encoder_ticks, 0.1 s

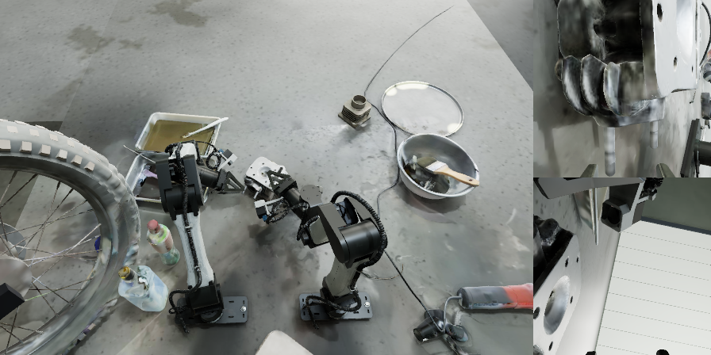R joints 17 96 19 72 -19 -102, 362 -8 145, 81 58 -8, -5 20 98, 33. L joints 11 134 96 -81 57 50, 371 100 65, -11 -87 -48, -34 -42 84, 34. Camera -190 20 968, 56 -1 -83, -3 -100 -1
2242,3140,2267,2869,1832,882,33,2171,3573,3136,1128,2693,2616,34

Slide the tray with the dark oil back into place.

2204,3137,2292,2904,1844,871,34,2196,3503,3161,1118,2668,2658,34
